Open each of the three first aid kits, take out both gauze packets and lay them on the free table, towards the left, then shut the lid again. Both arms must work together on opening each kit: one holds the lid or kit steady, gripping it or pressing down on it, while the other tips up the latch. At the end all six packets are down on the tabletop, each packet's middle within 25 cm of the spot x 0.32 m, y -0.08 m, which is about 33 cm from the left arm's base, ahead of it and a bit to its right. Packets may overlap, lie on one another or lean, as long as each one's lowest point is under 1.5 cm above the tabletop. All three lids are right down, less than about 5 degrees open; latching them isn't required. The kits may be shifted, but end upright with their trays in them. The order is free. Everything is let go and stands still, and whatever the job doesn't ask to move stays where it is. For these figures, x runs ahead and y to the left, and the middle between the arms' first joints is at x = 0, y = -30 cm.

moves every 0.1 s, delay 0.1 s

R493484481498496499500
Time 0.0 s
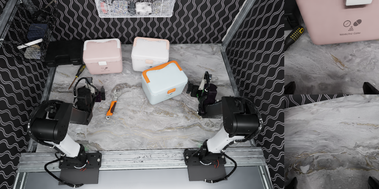C563 R584714376503547588599513489096 L435714368498542591600506499096

R486469462496493498500
R481453447495490497500
R477451444494488496500
R467471443486485495500
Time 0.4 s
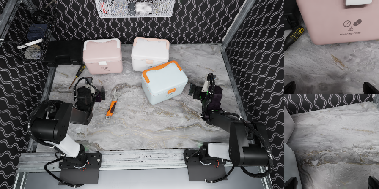C563 R581698366500543590599512494096 L435714368498542591600506499096

R460489443479482494500
R448494453476478492500
R441492460477475490500
R446494470481478490483
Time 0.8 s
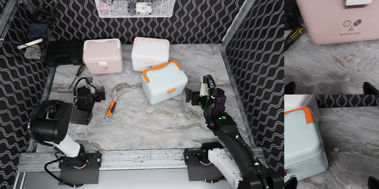C563 R566687351484551584599507514096 L435714368498542591600506499096

R458495476485483490483
R473497484489489492482
R480494489492491493490
R487492494496494495491
